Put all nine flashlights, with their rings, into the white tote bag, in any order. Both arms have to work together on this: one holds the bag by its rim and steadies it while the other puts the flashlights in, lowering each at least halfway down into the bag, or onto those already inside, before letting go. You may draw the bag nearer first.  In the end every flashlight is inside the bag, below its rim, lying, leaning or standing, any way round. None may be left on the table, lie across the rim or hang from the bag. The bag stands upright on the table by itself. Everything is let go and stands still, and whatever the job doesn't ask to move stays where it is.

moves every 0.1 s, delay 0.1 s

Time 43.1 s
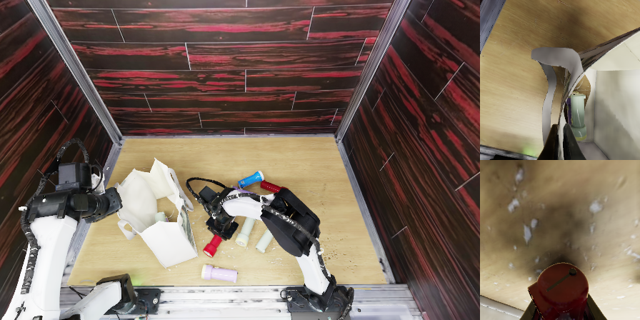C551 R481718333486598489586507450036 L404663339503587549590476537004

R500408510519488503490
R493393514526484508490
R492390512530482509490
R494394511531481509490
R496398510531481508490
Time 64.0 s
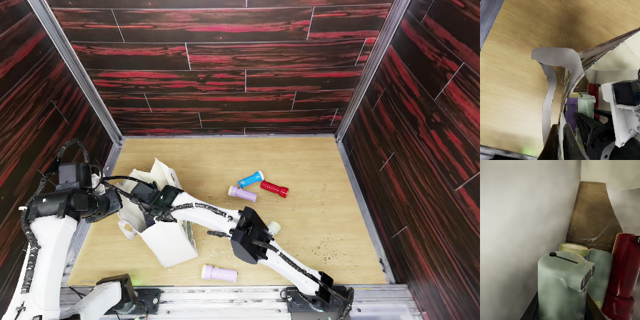C551 R425696340463591520584524549036 L404663339504587549590476536004

R501498500
R501498500
hold
R501498499
R501498500
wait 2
R501499500500500499514
R501499500500500499514
R501499500500500500513
R502502499
R502504499
R502503499
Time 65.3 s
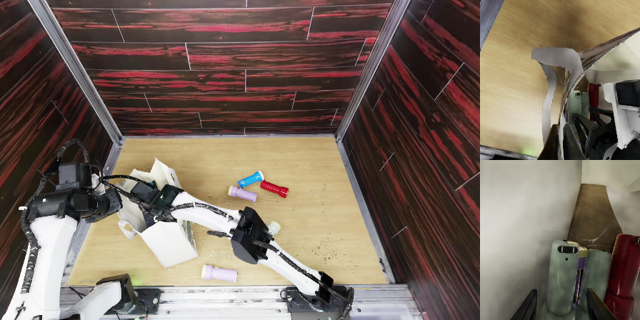C551 R425695340462590520584524549049 L404663339504587549590476536004

R499489503502501502500
R498477506505503505500
R497459509508504508500
R496443511511505511500
R496432512513506514500
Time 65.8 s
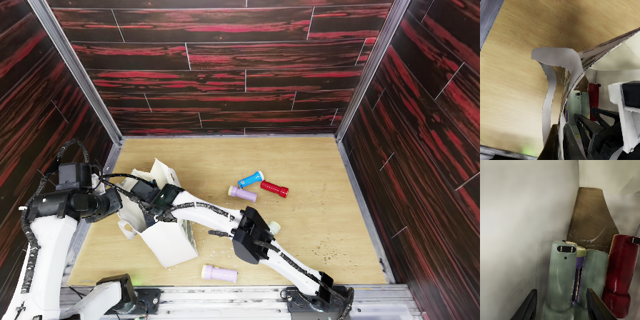C551 R425691341461589523584525549049 L404663339504587549590476536004

R495428512514507515500
R493422512516507517500
R490419512517506519500
R496414504522499520500
R503408497526492520500
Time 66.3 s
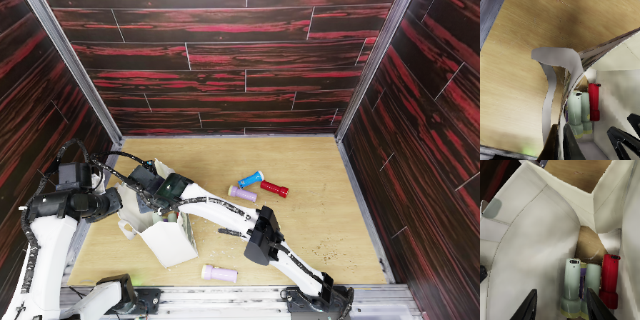C551 R424665346448576539582532547049 L404663339504587549590476536004

R525416494527487516500
R537422496528484515500
R554456505520482507500
R563486515513481500500
R565517526506482492500
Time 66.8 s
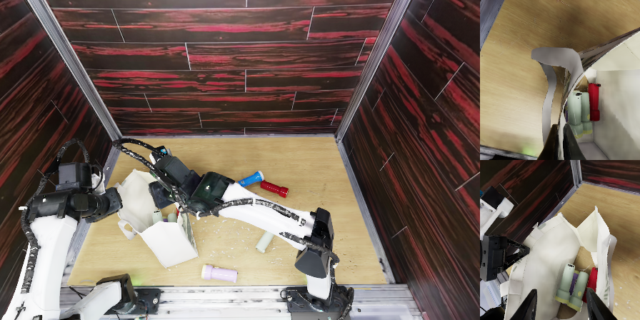C551 R443641343432558546569529566049 L404663339504587549590476536004

R563539526501481486500
R555552522497480482500
R554559518495479480500
R553563516494478478511
R554566516494477477511
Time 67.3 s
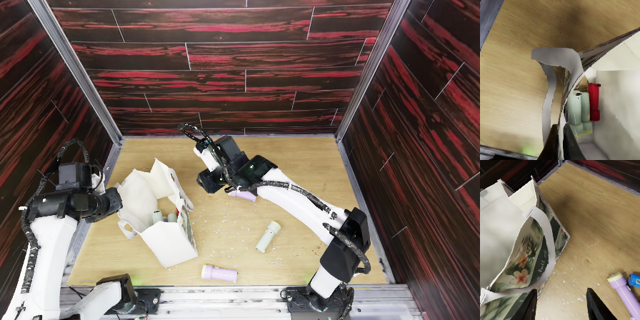C551 R472654358439570537565517574051 L404663339504587549590476536004

R552570516495476476506
R550580517494476475500
R548585514493476474500
R547582513493476476500
R541573509494477479500
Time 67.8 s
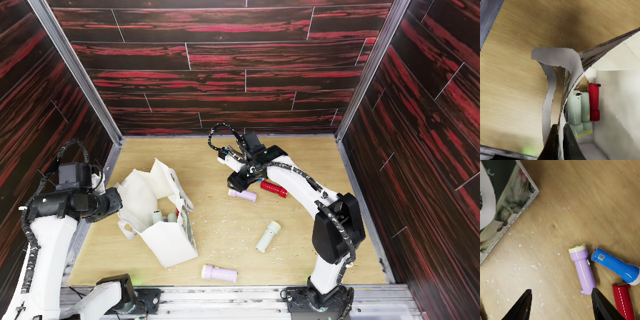C551 R492675368455585525555505583059 L404663339504587549590476536004

R537566507495479481500
R529557503496482484500
R524550500496485487500
R516541496495490490500
R510533496495493493500
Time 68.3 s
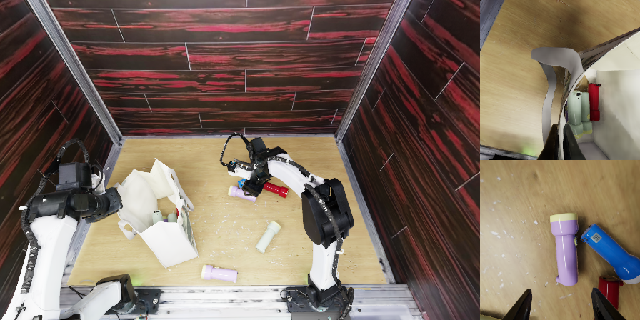C551 R507696372471595514537498593059 L404663339504587549590476536004

R505525496495496496500
R503520496496497497500
R502518495496498498500
R502518495496498498500
R502517495495498498500
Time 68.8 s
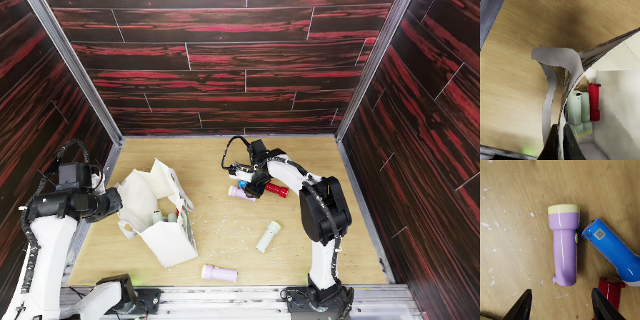C551 R508700373473595513534497594059 L404663339504587549590476536004

R502516495495498498500
R502515495496498498500
R501510496497499499500
R501504497
hold
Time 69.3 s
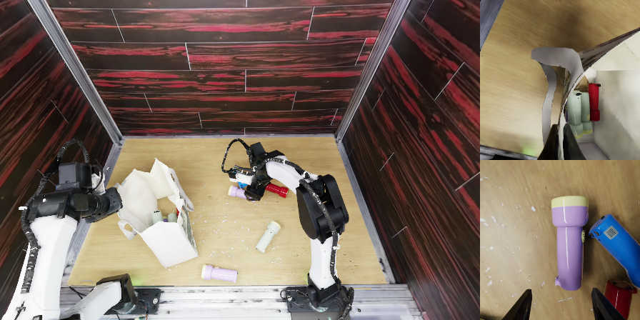C551 R509704371475596509532500595059 L404663339504587549590476536004

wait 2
R498506509501499501500
R497513519502498501500
R493523521502498501500
R488526521504499502500
R487522515504499503500
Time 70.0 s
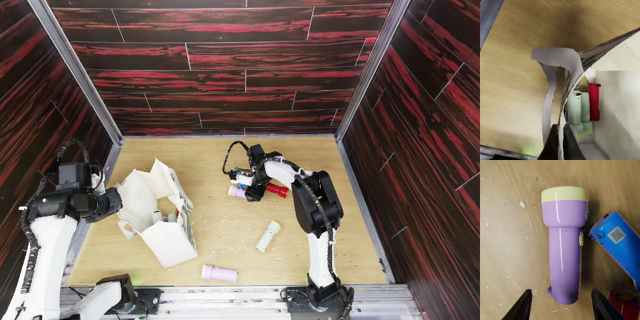C551 R510711374476597506531501595059 L404663339504587549590476536004

R487518510504500503500
R490514504502500502500
R492512499500500501500
R493507499
R493503499
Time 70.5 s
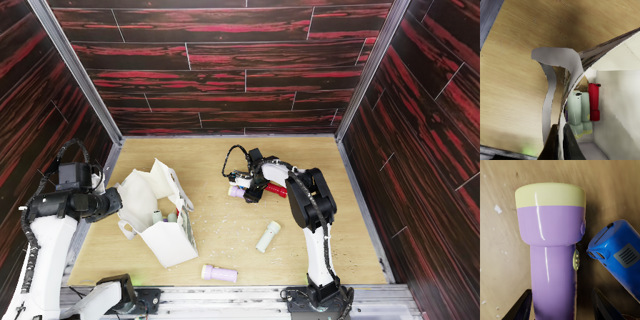C551 R508718377476597508531500595059 L404663339504587549590476536004

R493501498
R493501498
R494501498
R494501498
R495501498
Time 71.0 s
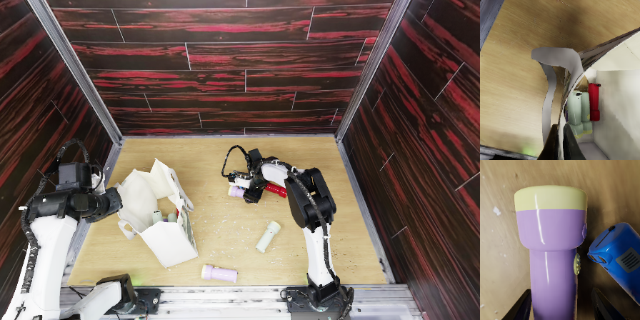C551 R508718377475597508531500595059 L404663339504587549590476536004

R497501499
R498501499
hold
hold
hold
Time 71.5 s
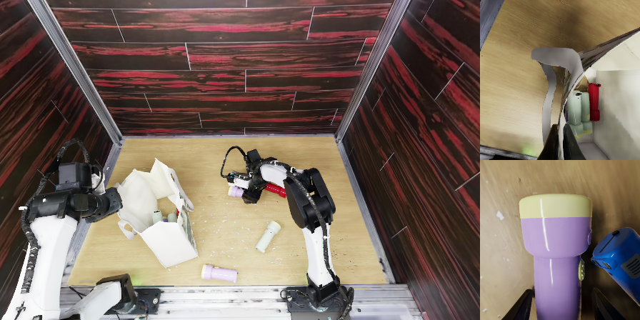C551 R507718376475596508531500595059 L404663339504587549590476536004

hold
R500500500500499500460
R500500500500499500460
R500500500500499500460
R500499500500500500465
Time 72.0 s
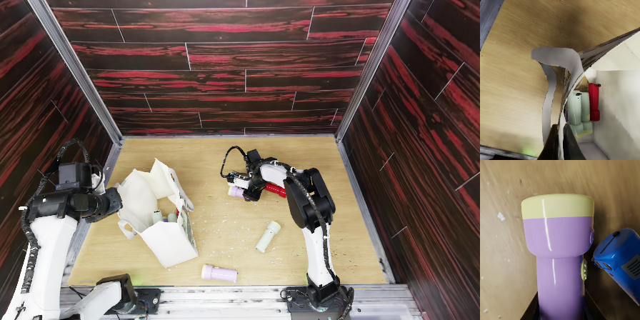C551 R506718376474596508531500595036 L404663339504587549590476536004

R500499500500500500465
R500499500500500500465
R503490493497500499490
R506480487494501498490
R503458482493503500490
R500437479492505501490
R484415479494510506490
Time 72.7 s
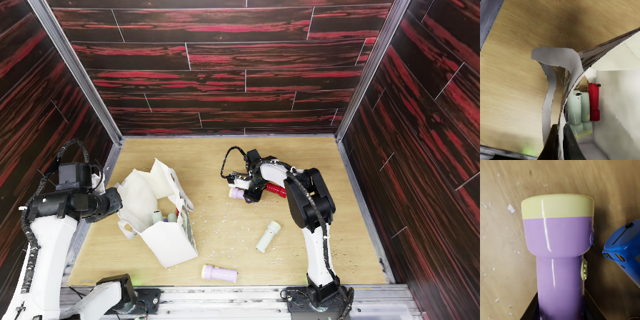C551 R508717373477597502532506594036 L404663339504587549590476536004

R469400480496514510490
R455400477495519513490
R449407473492523515490
R448415473489526516490
R449418474488529517490
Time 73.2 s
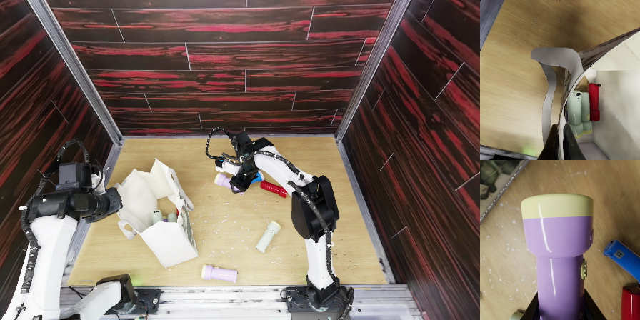C551 R492687367466594501545516588036 L404663339504587549590476536004

R448416478489530519490
R446416481491531520490
R444418482493530522490
R441422483496529524490
R438429481499526525490
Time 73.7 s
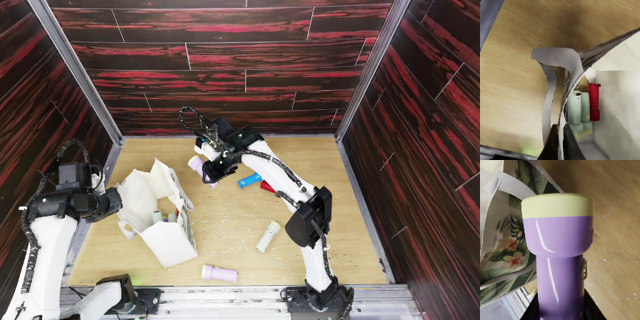C551 R469658359446584507564535568036 L404663339504587549590476536004

R434429482504525527490
R432430480511523529490
R431429478516521531490
R439450476517517525490
R447466475516514520490
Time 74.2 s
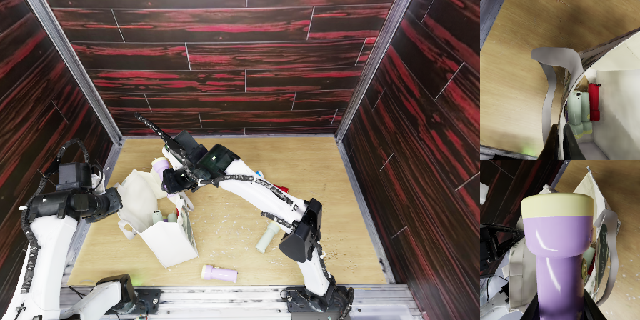C551 R442646342432571518566549556036 L404663339504587549590476536004

R464495492512511505490
R476517508508508492490
R481529522506508488490
R487542527504508485490
R496546520502507485490
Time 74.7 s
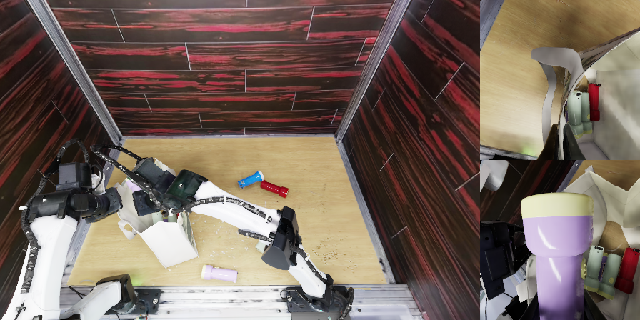C551 R426652334434571524569545557036 L404663339504587549590476536004

R498539518502506487490
R500532517502506490490
R500530517502506492490
R503532515501506492490
R504532516501506492490
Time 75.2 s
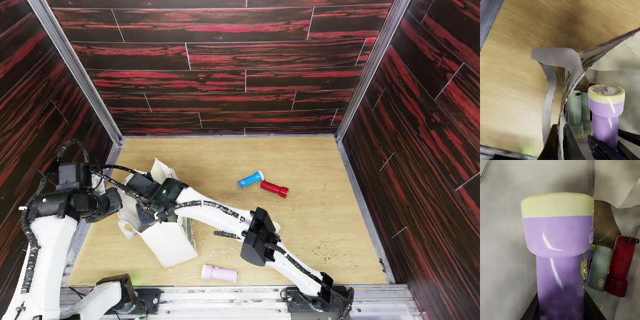C551 R424679337454586521580529553036 L404663339504587549590476536004

R503527516502505494490
R502521515502505495490
R502513515503505497490
R502508516503505498490
R502503516504505499490
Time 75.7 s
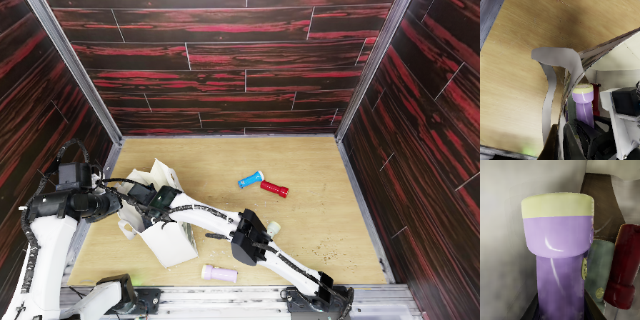C551 R425694336464592517583523551036 L404663339504587549590476536004

R501500517504504500490
R501497517505504501490
R501497516505504501490
R502497516505504501490
R501497516505504501490
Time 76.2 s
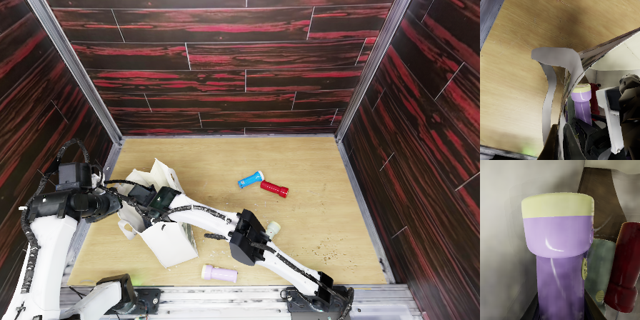C551 R426696336466593516584522550036 L404663339504587549590476536004

R502497516505504501490
R502496516505504501490
R502497515505504501490
R502495510503503500490
R500493505
R498492502
